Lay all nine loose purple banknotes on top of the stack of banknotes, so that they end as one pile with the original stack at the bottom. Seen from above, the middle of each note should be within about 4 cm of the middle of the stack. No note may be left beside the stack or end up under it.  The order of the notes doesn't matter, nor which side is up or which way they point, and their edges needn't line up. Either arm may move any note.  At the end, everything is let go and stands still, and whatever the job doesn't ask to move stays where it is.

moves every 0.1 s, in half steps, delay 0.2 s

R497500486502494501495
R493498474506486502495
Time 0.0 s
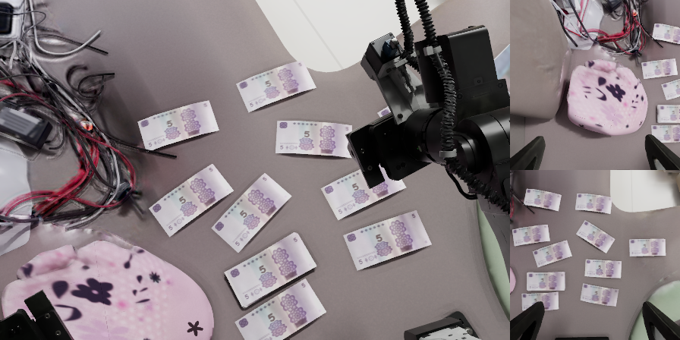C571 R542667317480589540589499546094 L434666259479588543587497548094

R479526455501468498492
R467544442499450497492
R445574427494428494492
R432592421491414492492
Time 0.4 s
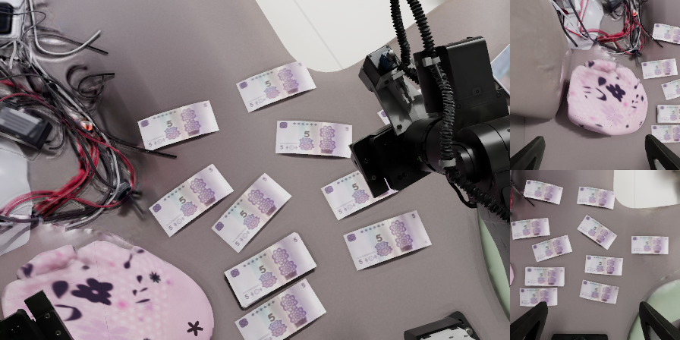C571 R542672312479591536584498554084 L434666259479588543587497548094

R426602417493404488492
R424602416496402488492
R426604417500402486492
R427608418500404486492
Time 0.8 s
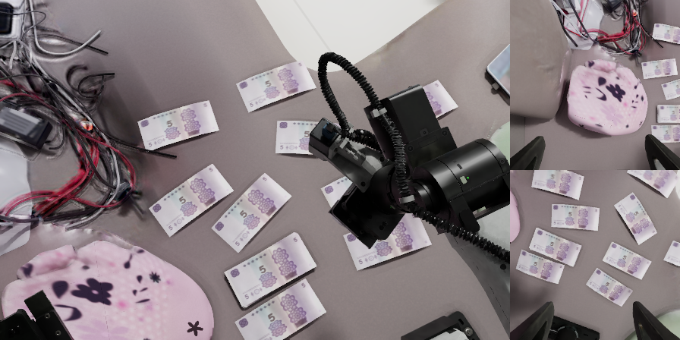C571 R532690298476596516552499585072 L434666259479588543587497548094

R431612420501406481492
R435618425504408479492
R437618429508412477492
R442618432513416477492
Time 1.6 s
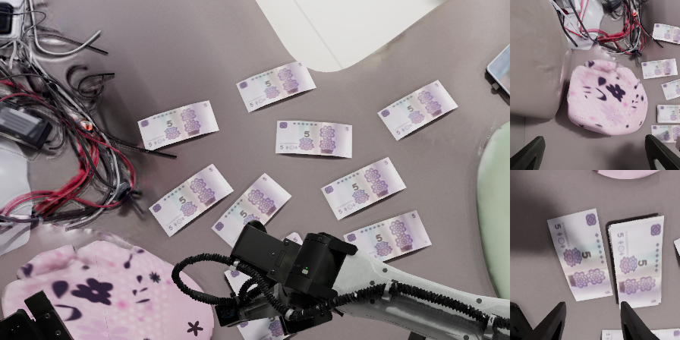C571 R513727270494600498462499593049 L434666259479588543587497548094

R488538497508484498500
R496526499506490499500
R503514499502494497500
R508510498501494496500
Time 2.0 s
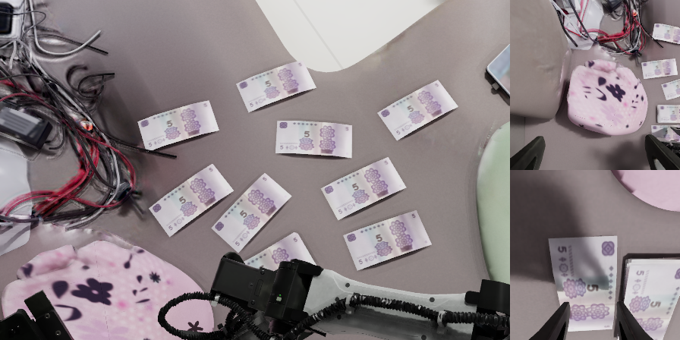C571 R509734269494600502452495588045 L434666259479588543587497548094

R512510496500496493500
R513508494500496493500
R513508494500496493500
R513508494499496494500
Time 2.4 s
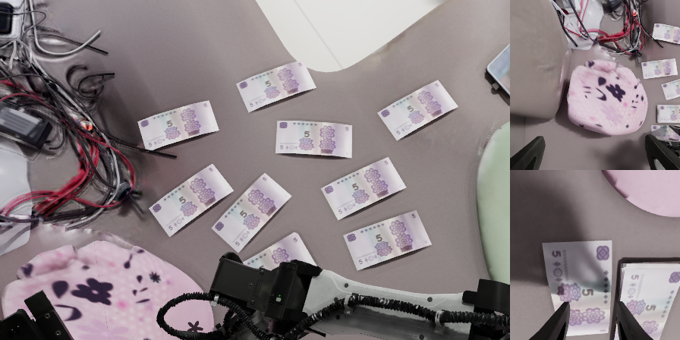C571 R509734269493600503452494587045 L434666259479588543587497548094

R512506496499496494500
R508504496
hold
hold
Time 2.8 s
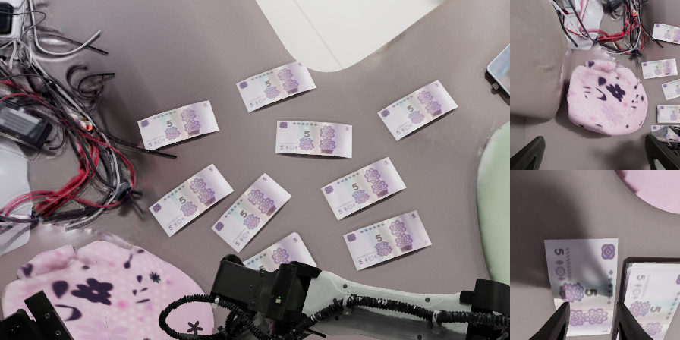C571 R510735269495600503450495586045 L434666259479588543587497548094

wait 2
R506508499498502496500
R508516498497502491500
R512522496496502488500
R514522497496502488500
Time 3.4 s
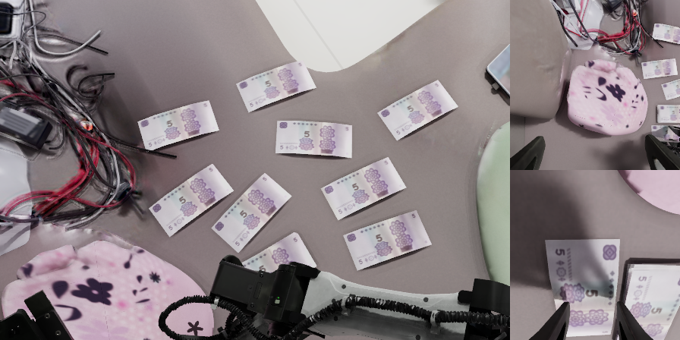C571 R510736268496600503450496586045 L434666259479588543587497548094

R511518498495502489500
R515522496494502487500
R518516483495502489500
R523508472496502495500
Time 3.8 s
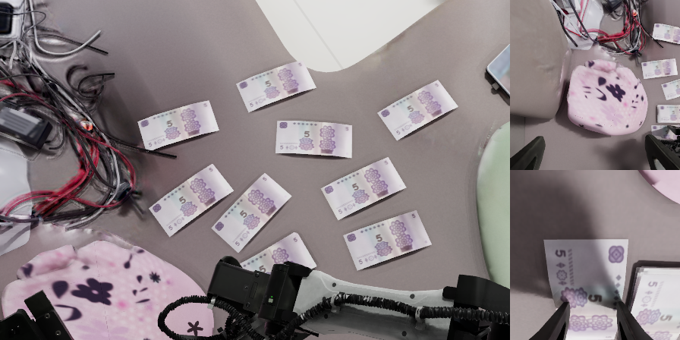C571 R511737268500600501450499586045 L434666259479588543587497548094

R529510464496502495500
R534510456494502494500
R536512457491504492500
R537512460489506491500
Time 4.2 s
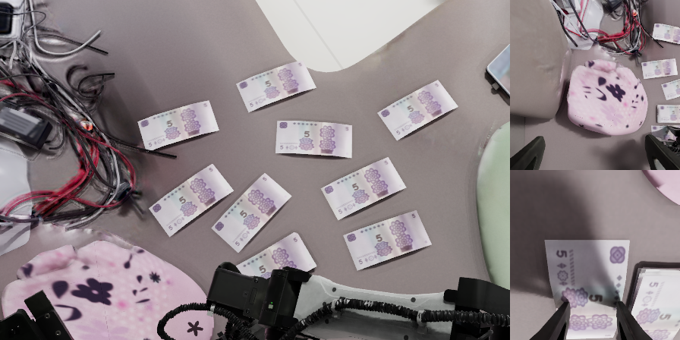C571 R511737267499600505448495585044 L434666259479588543587497548094

R514484483491506506500
R492454502496506521500
R491456503494504520536
R491464503496504517536
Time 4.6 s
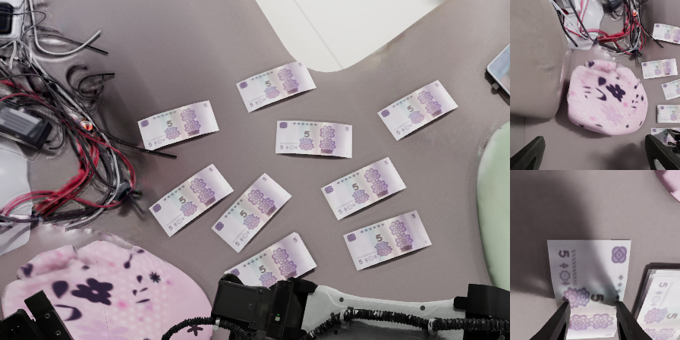C571 R512736265496600505448494585044 L434666259479588543587497548094

R497480501496504507519
R498486499495502504500
R498486499495502504500
R498486499495502504500
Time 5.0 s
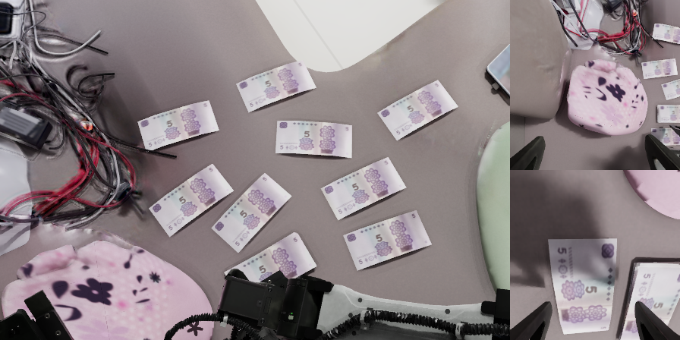C571 R511733266491599506449490585079 L434666259479588543587497548094

R502498497494502498500
R506512494492502490500
R505514496495502489500
R504516498495502489500
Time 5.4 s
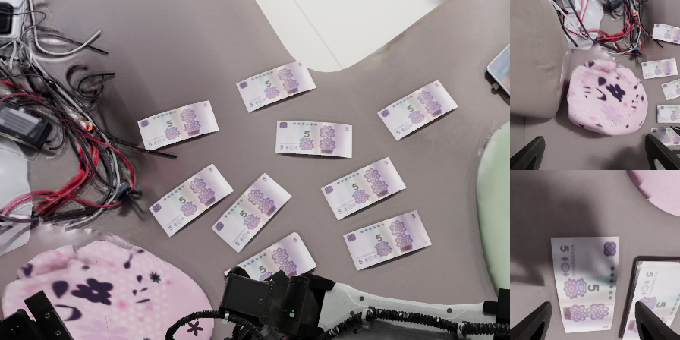C571 R511733265492600504449493586079 L434666259479588543587497548094

R500508500497502493500
R497504501
R497502501
R497502501
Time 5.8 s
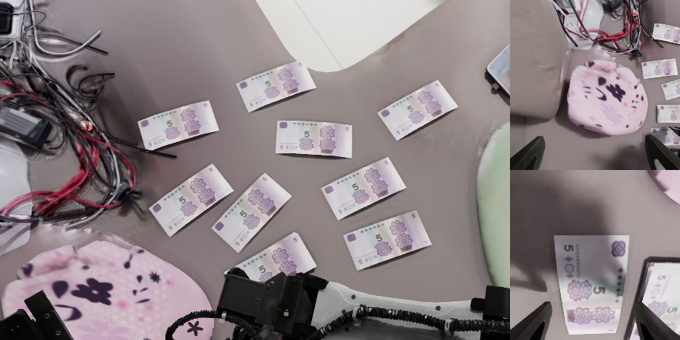C571 R512735265495600502449496586079 L434666259479588543587497548094

R496502502
R496502502
hold
hold
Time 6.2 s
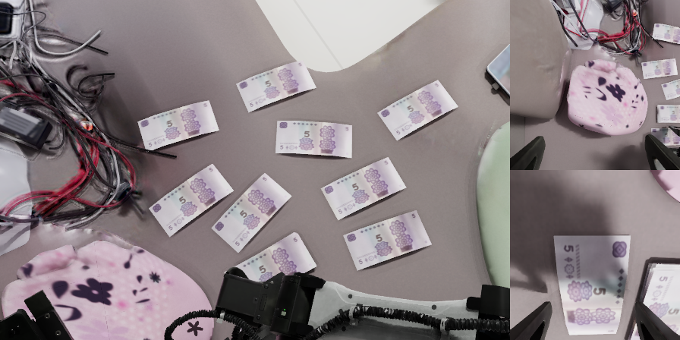C571 R512735265497600502449497586079 L434666259479588543587497548094

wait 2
R504506498498500496500
R507514497498500492500
R512522496498500489500
R512524496496500488500
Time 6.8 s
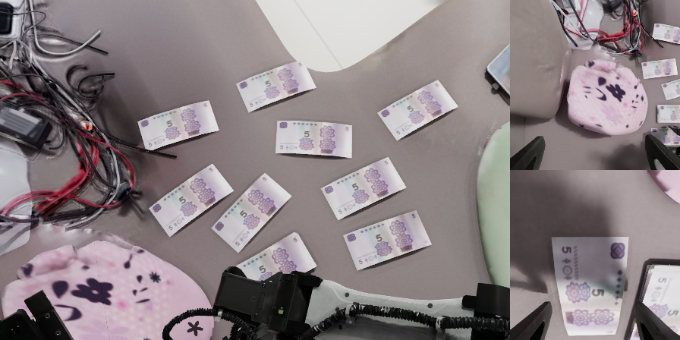C571 R512736265498600501449498586079 L434666259479588543587497548094

R515524496496500488500
R515524496496500488500
R515524496496500488495
R521530494496500485495
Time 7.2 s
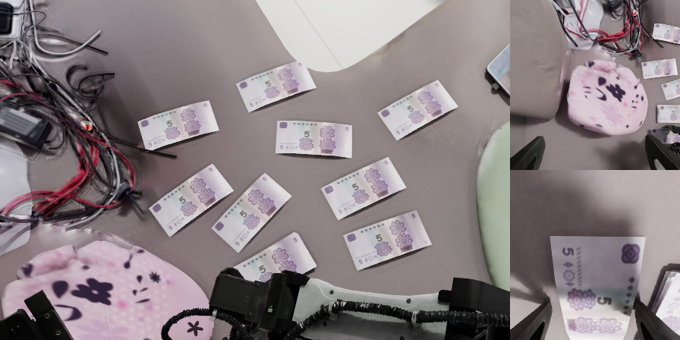C571 R514738265504600499449503586079 L434666259479588543587497548094

R519530493496500488492
R520528492497500491492
R518526491496500492492
R521524487496500492492
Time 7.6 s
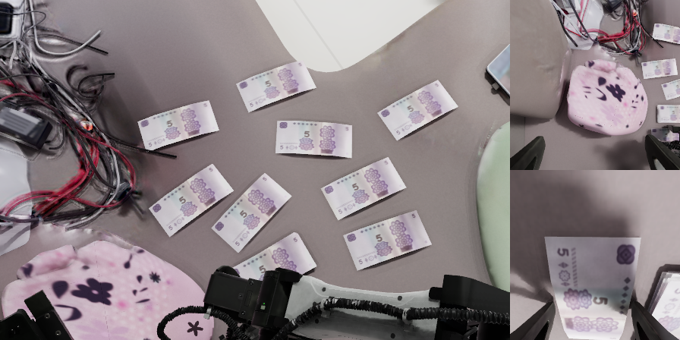C571 R513738266506600500449503586069 L434666259479588543587497548094

R512486486493498503492
R503448485492498512492
R499428504495500511492
R492412531501500513495
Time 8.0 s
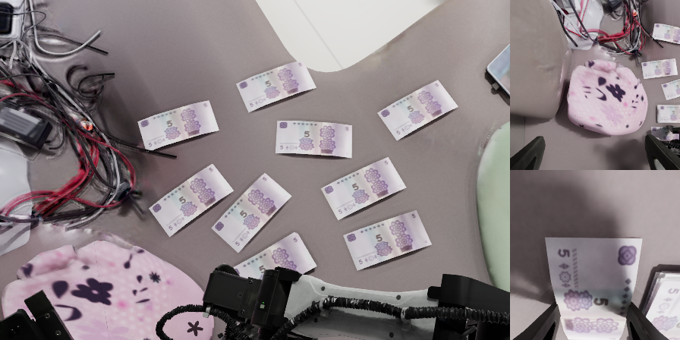C571 R513738265505600499450504587061 L434666259479588543587497548094

R489442570502500504495
R497476592502498494506
R498514593501496491500
R495536583503492492500
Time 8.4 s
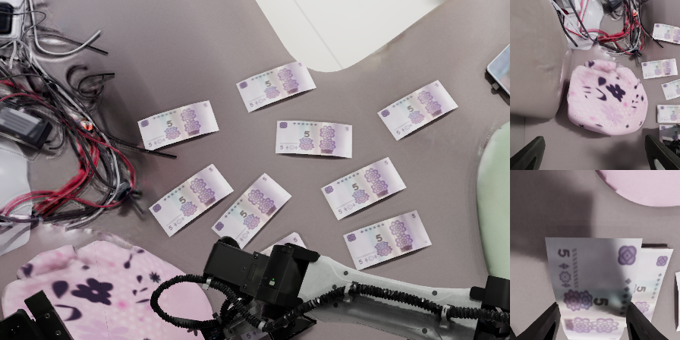C571 R509726275498600500455499589061 L434666259479588543587497548094

R496542553505490496500
R488540540508490503500
R481528528510490507500
R486522522510492507500
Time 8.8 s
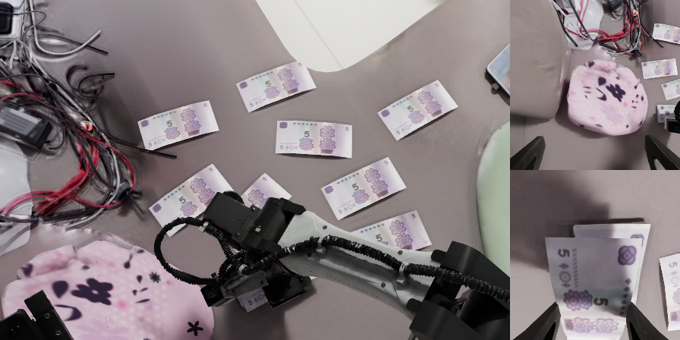C571 R510732284504600496455505589061 L434666259479588543587497548094

R492516516509494504500
R497514512508496503500
R501514510507496500500
R502514508507496500500
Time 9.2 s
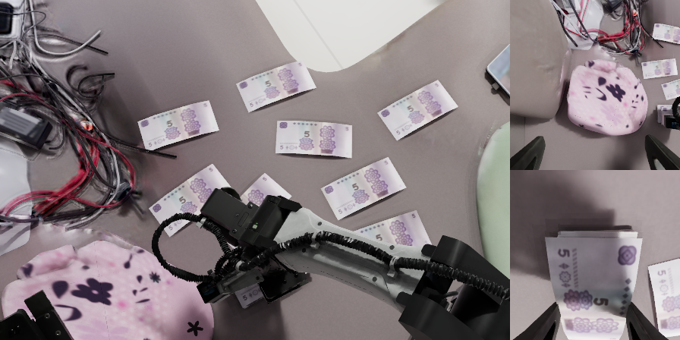C571 R508733286502600498454502589061 L434666259479588543587497548094

R502514508506496499500
R504514505
R505510503
R504506501
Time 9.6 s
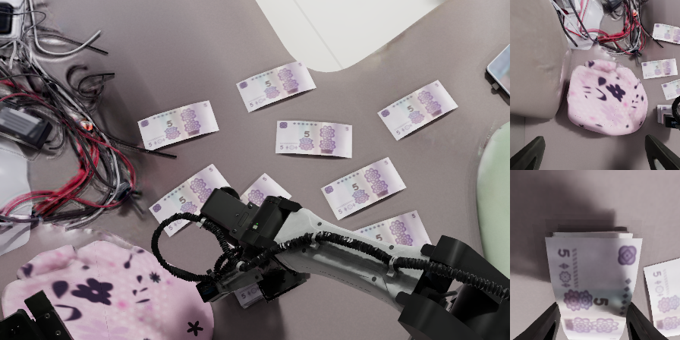C571 R508734287501600500453501588061 L434666259479588543587497548094

hold
hold
hold
hold
